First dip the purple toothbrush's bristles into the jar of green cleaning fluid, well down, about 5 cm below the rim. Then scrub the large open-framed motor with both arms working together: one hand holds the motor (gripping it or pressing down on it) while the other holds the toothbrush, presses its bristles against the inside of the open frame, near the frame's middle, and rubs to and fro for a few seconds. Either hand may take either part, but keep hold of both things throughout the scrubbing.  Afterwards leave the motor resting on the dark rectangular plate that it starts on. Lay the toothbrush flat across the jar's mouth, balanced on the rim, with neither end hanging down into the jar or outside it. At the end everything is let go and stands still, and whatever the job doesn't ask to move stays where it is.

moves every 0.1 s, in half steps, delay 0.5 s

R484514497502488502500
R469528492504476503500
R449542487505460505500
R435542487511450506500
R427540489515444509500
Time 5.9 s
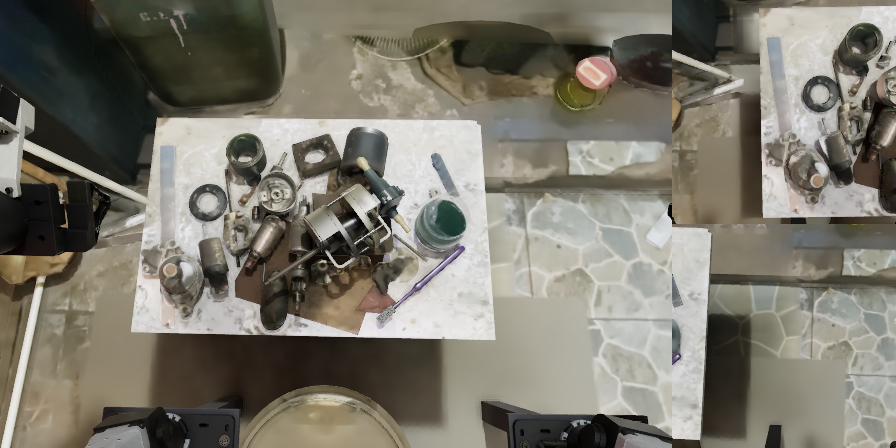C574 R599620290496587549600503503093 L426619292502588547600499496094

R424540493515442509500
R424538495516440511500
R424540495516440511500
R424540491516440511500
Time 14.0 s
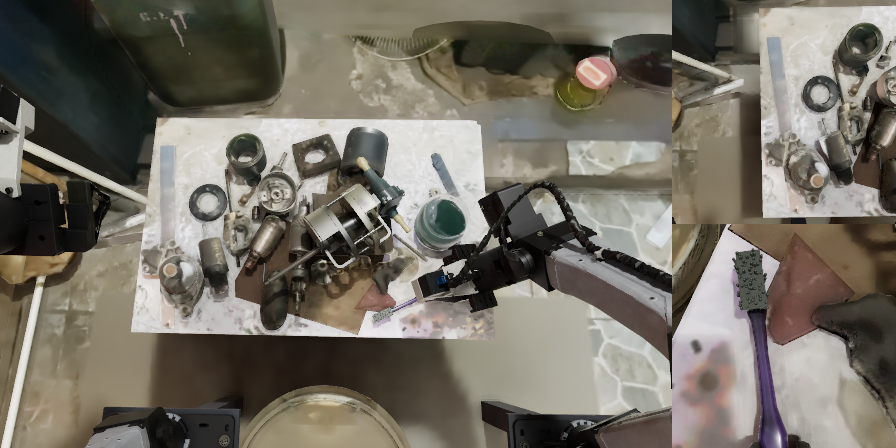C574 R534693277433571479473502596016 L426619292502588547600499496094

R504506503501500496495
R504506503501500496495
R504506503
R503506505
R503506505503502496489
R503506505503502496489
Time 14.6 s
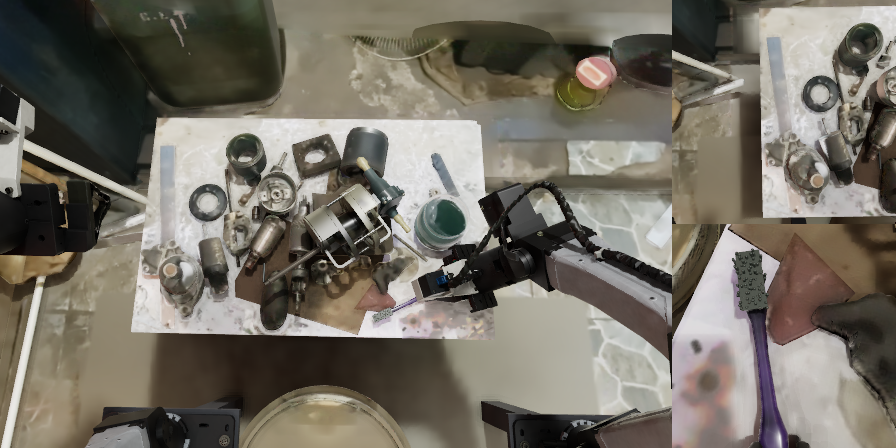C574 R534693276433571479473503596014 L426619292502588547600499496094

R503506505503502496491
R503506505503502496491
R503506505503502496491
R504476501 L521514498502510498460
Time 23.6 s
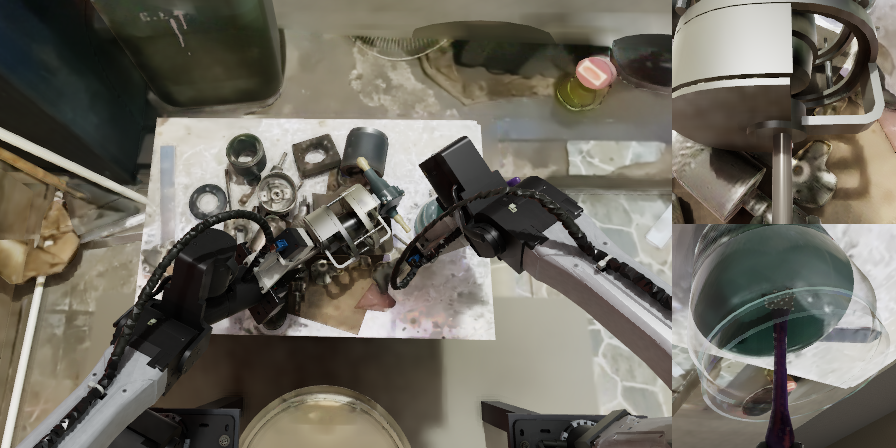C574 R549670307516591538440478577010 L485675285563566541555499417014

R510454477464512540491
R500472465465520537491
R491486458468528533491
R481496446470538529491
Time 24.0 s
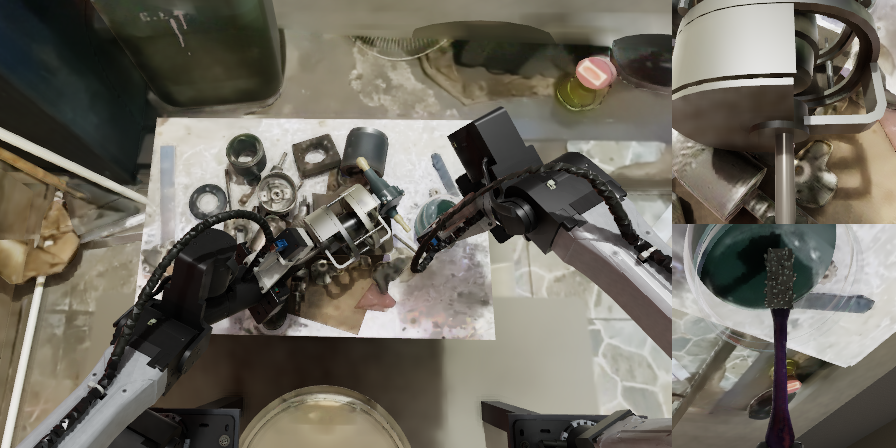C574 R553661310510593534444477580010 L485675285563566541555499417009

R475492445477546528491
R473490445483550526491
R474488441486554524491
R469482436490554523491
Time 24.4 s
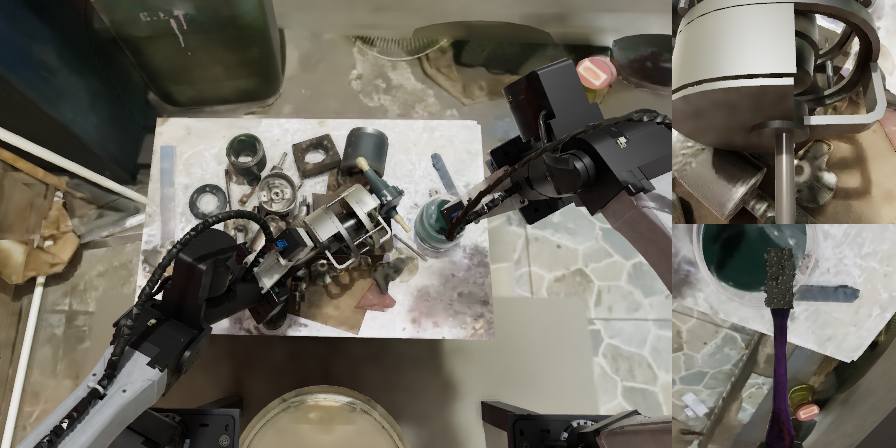C574 R556654309496598521457479588010 L485675285563566541555499417009

R468478440492556523491
R465482443492556523491
R462484449494558525491
R460486450496558526491
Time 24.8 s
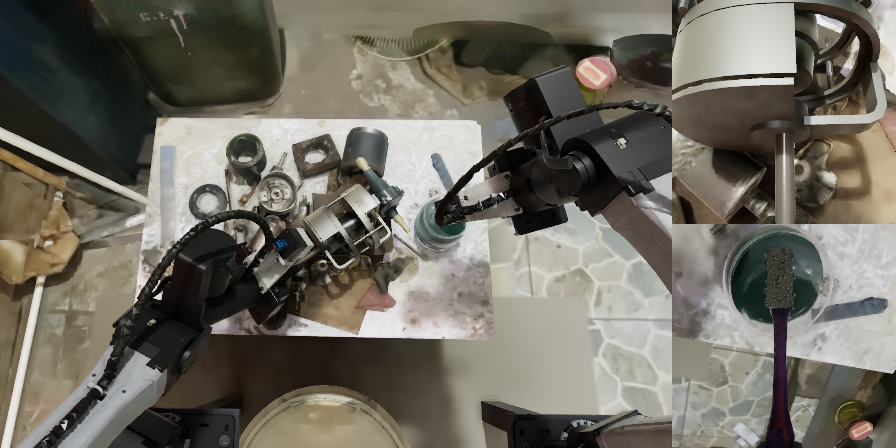C574 R554656302491599514480485597010 L485675285563566541555499417009

R456484452497558526491
R451482457499558526491
R448482460499560526491
R447484464501560527491
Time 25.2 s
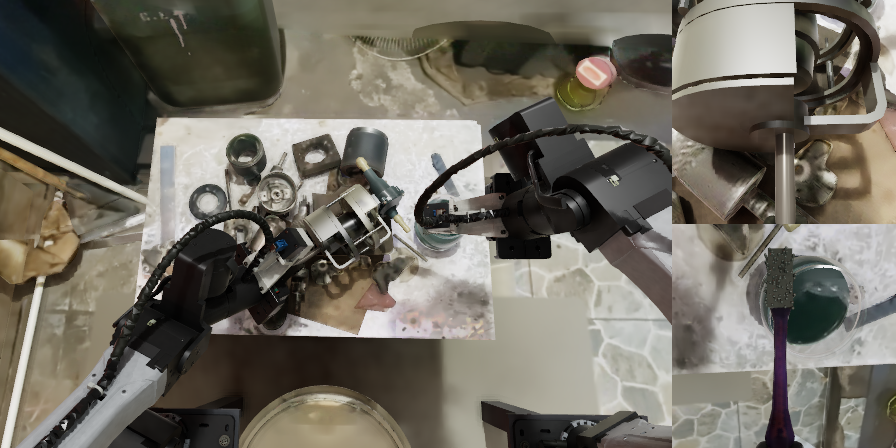C574 R550656294489599513503488599010 L485675285563566541555499417009

R447484466502562525491
R447484468504562525491
R446482472506560525491
R462482485507548519491
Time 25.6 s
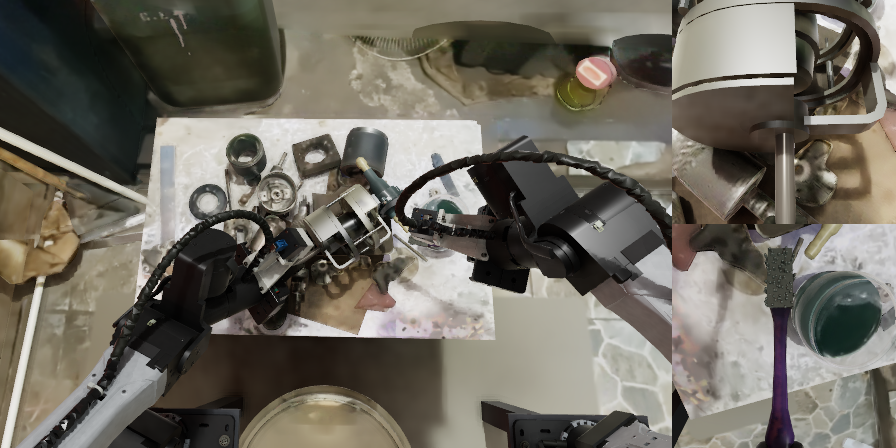C574 R544656286485598514529491595010 L485675285563566541555499417009

R465480490507544519491
R468480494507540517491
R469482491507538517491
R473482491507530516491
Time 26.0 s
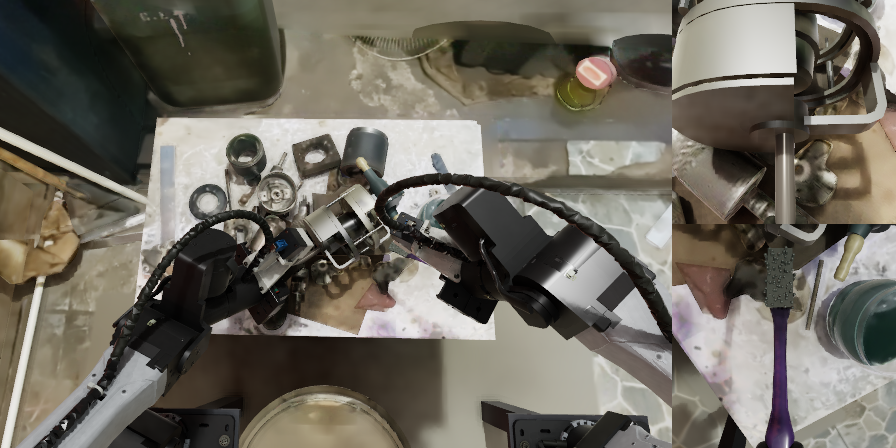C574 R536657278482597517553495585010 L485675285563566541555499417009

R478482496507528516491
R482480499508524514491
R482480499508522514491
R482480499508520514491
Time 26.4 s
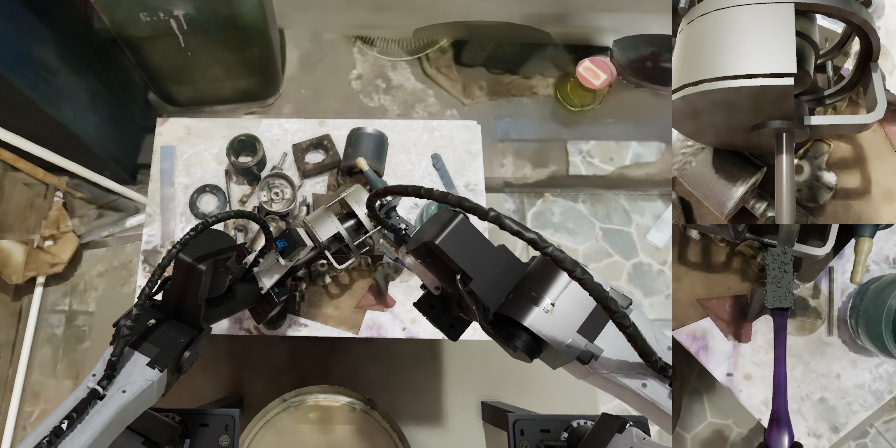C574 R530657275481596522568497573010 L485675285563566541555499417009

R482482499506518511491
R484482499506516511491
R487482502506512509491
R491482506506508509491
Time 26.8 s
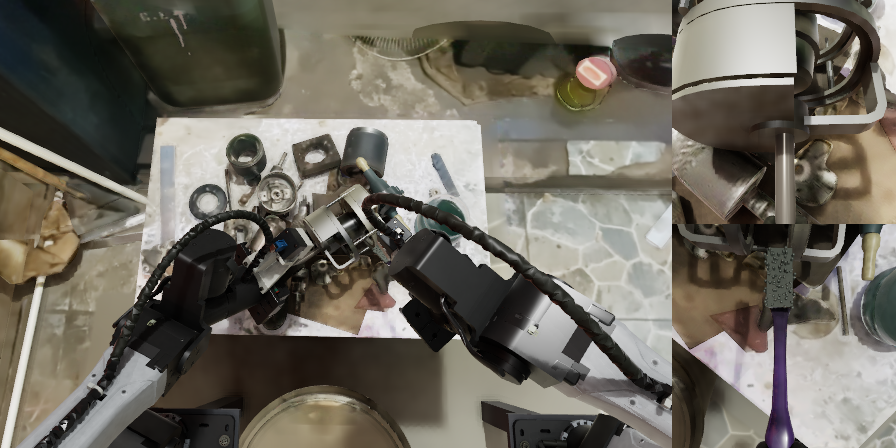C574 R527658272481595525577499563010 L484675285563566541555499417009

R494484509505506507491
R494484509505504507491
R494484509505502507491
R494484509505502507491
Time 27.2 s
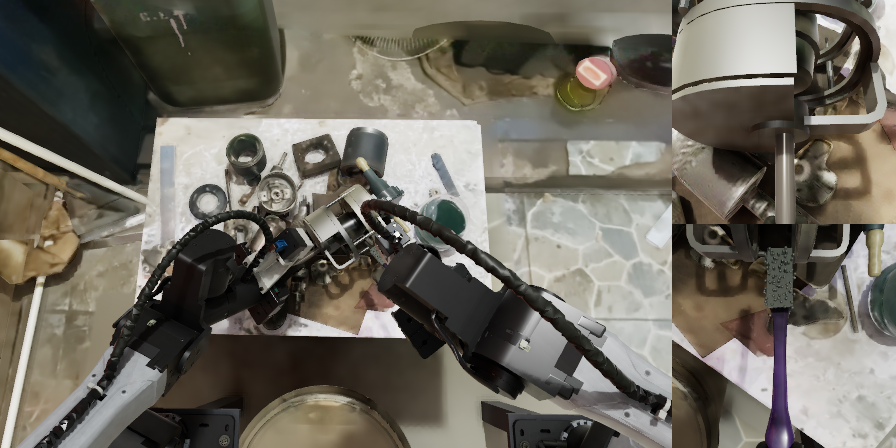C574 R525657271481594527581500559010 L484675285563566541555499417009

R497484508505500507491
R497486506505500505491
R497488504
R498490502
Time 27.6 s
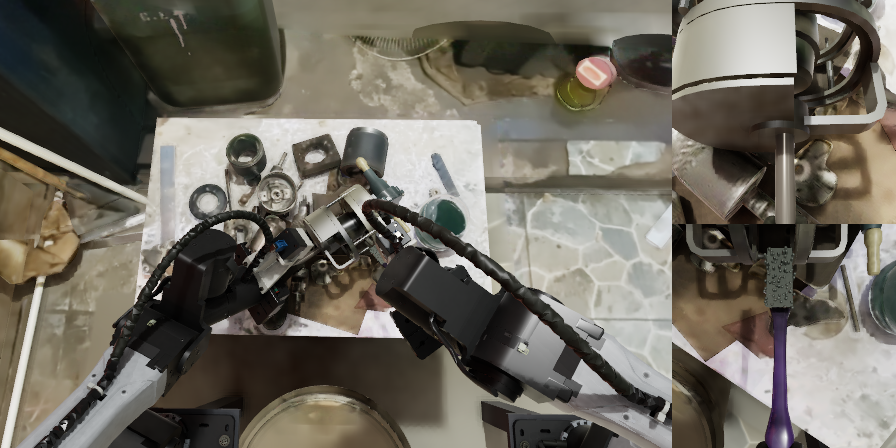C574 R524657271481594528583500556010 L484675285563566541555499417009

R500496502
hold
hold
hold
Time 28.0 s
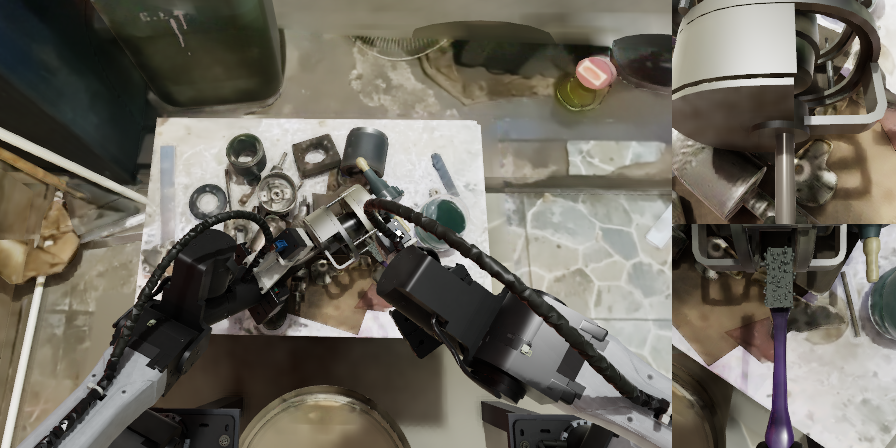C574 R524656271479593529583501556010 L484675285563566541555499417009

R504516487489500494491
R509536473478502486491
R508534475465502478491
R505532481453502469491
R500520490449500467491
R507516493445500466491
R511518494455498470491
R511524494462498475491
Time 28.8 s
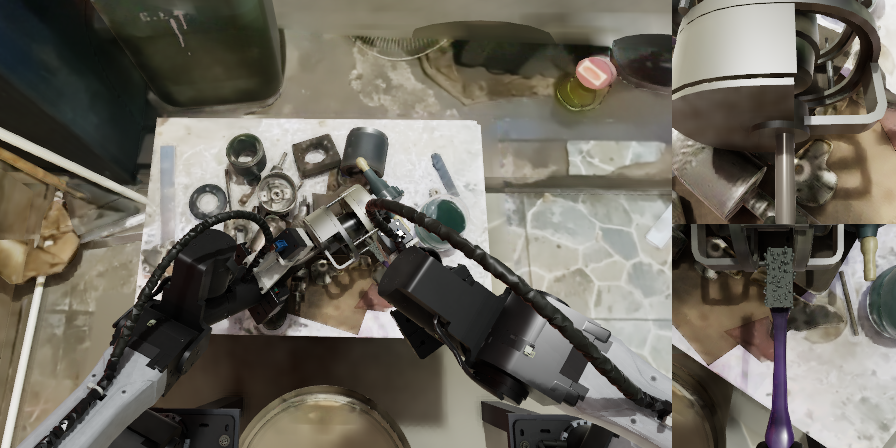C574 R524657271481594528583501556010 L484675285563566541555499417009

R509526494471498481491
R502526500478498486491
R496528510482498489491
R494528513483498491491
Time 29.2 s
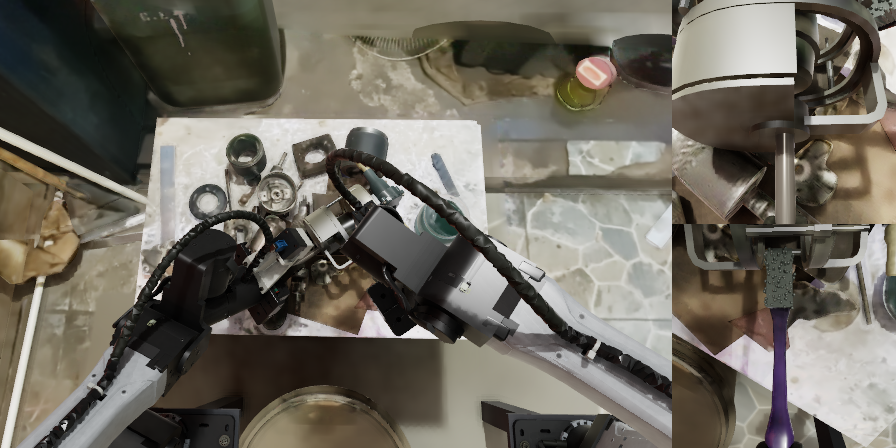C574 R520657275492599510584501554010 L484675285563566541555499417009

R491530517485498491491
R489532518487498492491
R481534525489498494491
R476534534492498497491
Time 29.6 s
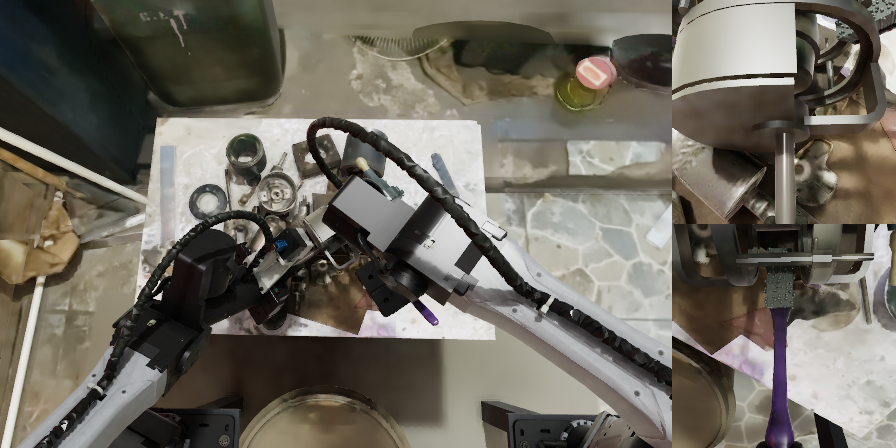C574 R518659277497600504584501555010 L484675285563566541555499417009

R475536538
R475538540
R480528531 L503500496
R484520524 L503500496
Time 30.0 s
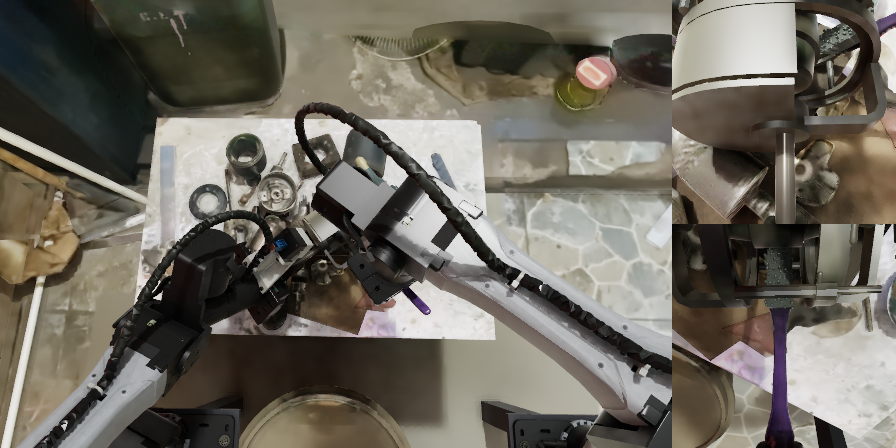C574 R517660279501600499584500555010 L484675285562566541556499417009

R492504511 L503500496
R500492500 L503500496
R505482493 L503500496
R511472484 L503500496
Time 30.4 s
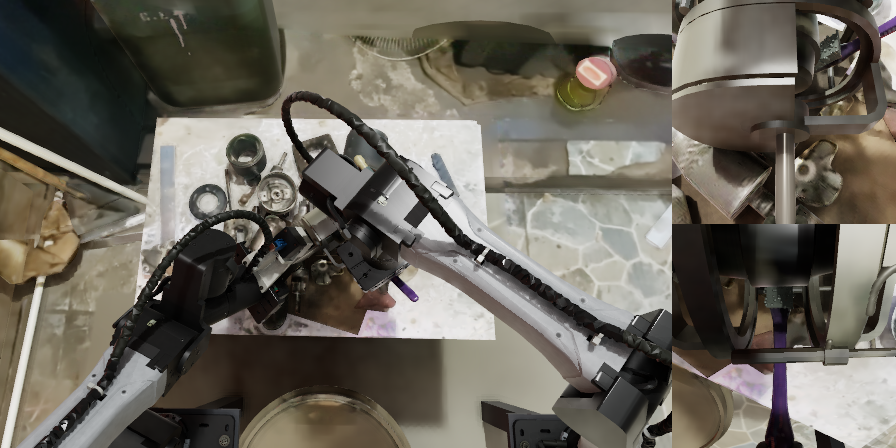C574 R514664283503600496583500555010 L484675286562566542557500418009

R511474486 L503500496
R508476487 L503500496
R498494502 L503500496
R487510514 L503500496
R482520521 L503500496
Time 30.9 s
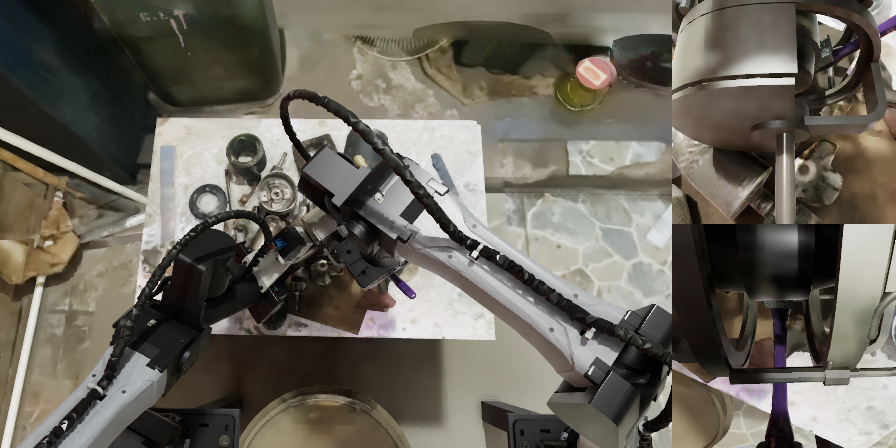C574 R514664283503600496583500555010 L484675286562566542557500418009

R477530528 L503500496
R477528528 L503500496
R479524525 L503500496
R492506513
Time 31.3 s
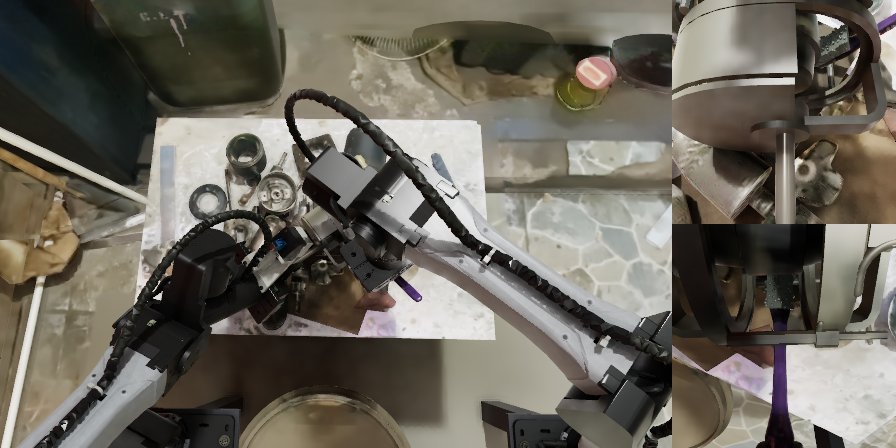C574 R515663282503600496583500555010 L484675286562566542557500418009

R500494502
R505484495
R511474486
R508474487
R506476491
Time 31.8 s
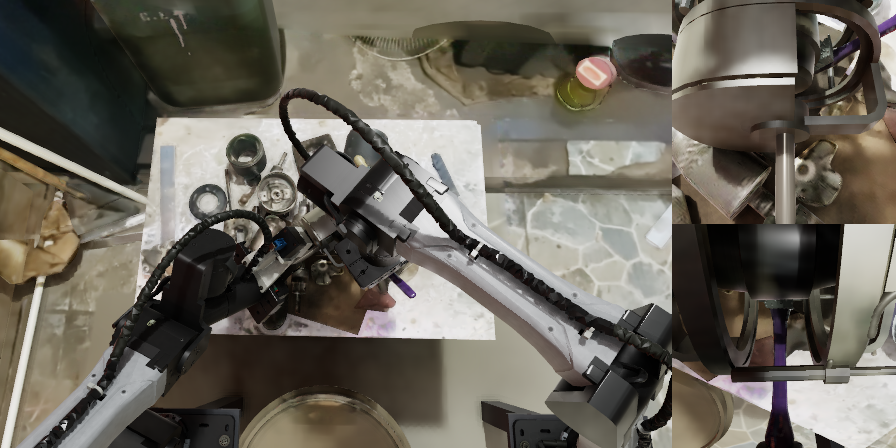C574 R514665283503600495583500555010 L484675286562566542556500417009

R495494505
R487508518503502505491
R481516525503500505491
R474526532503500505491
R474526532503500505491
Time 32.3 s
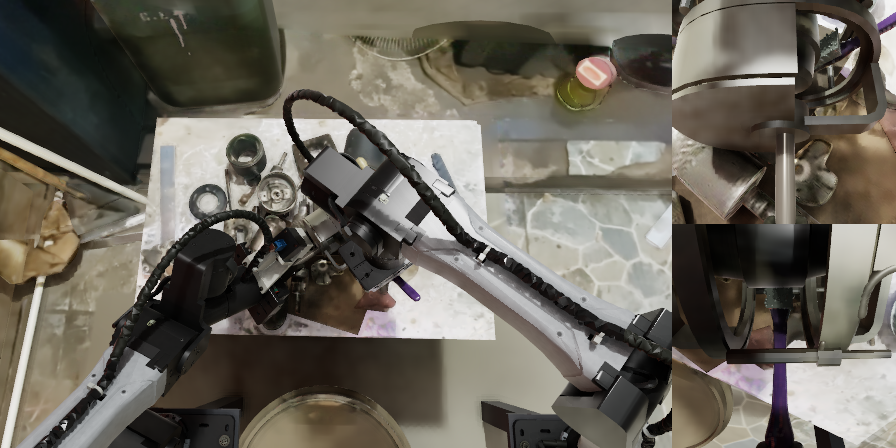C574 R516663282503600495583500555010 L484675285563566541556498417009

R476524530503500507491
R489506516503500507491
R497492506503500507491
R502482498503500507491
R508472491503500507491
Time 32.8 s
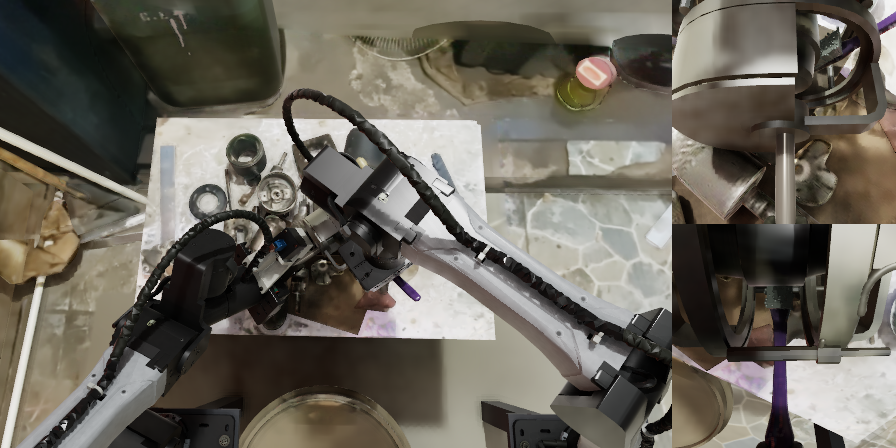C574 R515664282504600494583500555010 L484675285563566541556498417009

R508474491503500505491
R503478494
R495494507
R487508518
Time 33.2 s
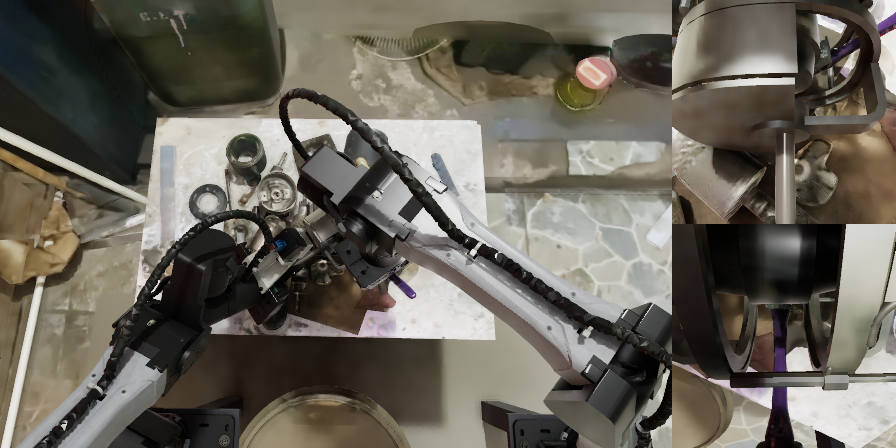C574 R514665283504600494583500555010 L484675285563566541556499417009

R481518525
R474526534503500505491
R476526532503500505491
R478522531503500505491
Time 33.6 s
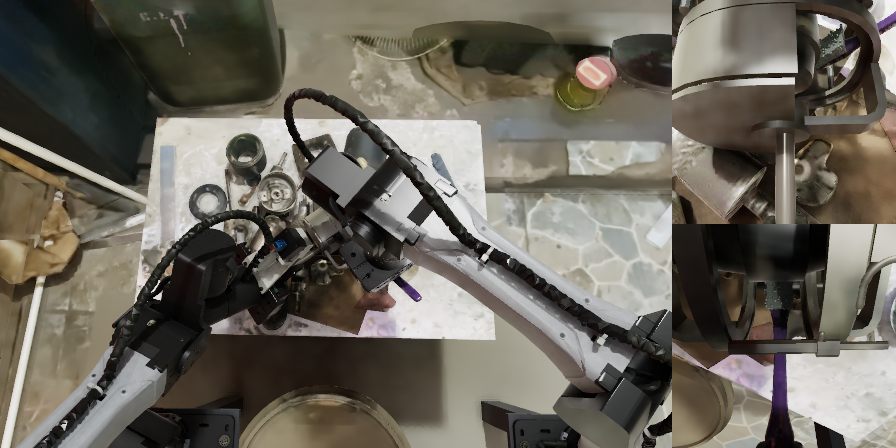C574 R515663282503600494583500555010 L484675285563566541555499417009

R489506516505500505491
R497492508503500505491
R502482498503500505491
R508474491503500505491
R508474491503500505491
